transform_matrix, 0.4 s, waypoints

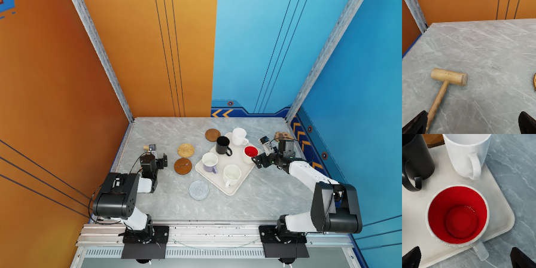R 362 -265 106, 63 33 -71, 46 -89 0, 93. L 378 319 84, 91 13 -40, 10 -99 -9, 93. Camera -129 57 883, 64 0 -77, 0 -100 0
right matrix: 0.627 0.464 0.626 0.362 0.331 -0.886 0.325 -0.265 0.705 0.003 -0.709 0.106; gripper: 0.093
left matrix: 0.407 0.104 0.907 0.378 -0.041 -0.990 0.133 0.319 0.912 -0.091 -0.399 0.084; gripper: 0.093

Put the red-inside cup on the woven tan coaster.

right matrix: 0.615 0.523 0.590 0.401 0.373 -0.852 0.367 -0.234 0.695 -0.005 -0.719 0.062
